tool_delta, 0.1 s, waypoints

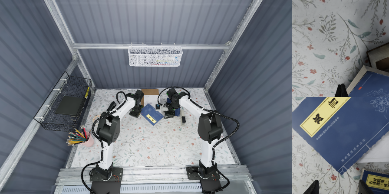R 146 810 478, -35 93 1, 5 1 100, 51. L -69 824 485, 8 99 10, 39 -12 91, 0. Camera 913, 0 78 63, 100 0 0

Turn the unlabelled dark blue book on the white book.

R499500502500499501501 L500500503500500500500
